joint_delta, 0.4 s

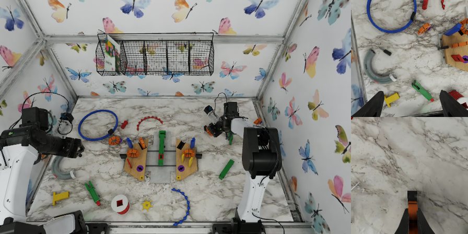R joints 0 117 76 -18 -22 -34, 477 -240 54, 48 39 -79, 64 -77 1, 12. L joints 14 68 72 -71 11 21, 252 336 235, 42 -7 -90, -17 -99 0, 78. Camera -122 -60 883, 63 0 -78, 0 -100 0

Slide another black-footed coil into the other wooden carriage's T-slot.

R536477568387548432488 L500500500500500500499
